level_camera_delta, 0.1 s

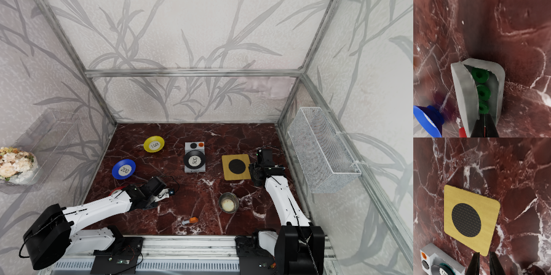R 226 784 402, 1 88 48, 21 47 -86, 13. L -278 858 324, -13 88 45, 19 47 -86, 0. Camera 905, -1 78 63, 100 1 0

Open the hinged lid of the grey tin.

R500500500500500500501 L502512506500501498500
